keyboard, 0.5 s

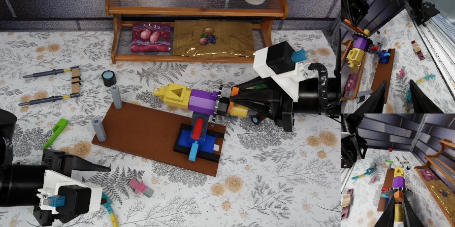R 124 362 307, -88 35 32, 25 -21 94, 15. L -113 435 171, 80 56 22, -11 50 -86, 49. Camera 590, 1 81 59, 100 -1 0

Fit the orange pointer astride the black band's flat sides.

R> d3 f29 w5 k2 e1 l1 x15 L> x1
